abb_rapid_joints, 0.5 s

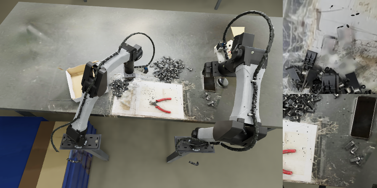R joints -12 77 95 -83 -7 -14, 275 -350 298, 44 3 -90, 6 -100 -1, 93. L joints -33 138 123 -77 0 48, 389 64 61, -2 2 -100, -99 -17 2, 14. Camera -173 -4 872, 49 -1 -87, 2 -100 2
T_ROB_R: MoveAbsJ [-12.5,76.8,94.9,-82.9,-7.2,-14.1], vmax, fine, tool0;
T_ROB_R: g_MoveTo 93.1;
T_ROB_L: MoveAbsJ [-32.5,137.6,123.2,-77.3,-0.1,47.8], vmax, fine, tool0;
T_ROB_L: g_MoveTo 13.6;

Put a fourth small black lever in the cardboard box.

T_ROB_R: MoveAbsJ [-14.3,70.0,74.1,-68.4,-21.4,-36.9], vmax, fine, tool0;
T_ROB_R: g_MoveTo 75.1;
T_ROB_L: MoveAbsJ [-24.7,125.1,110.2,-75.6,-0.1,32.0], vmax, fine, tool0;
T_ROB_L: g_MoveTo 0.0;
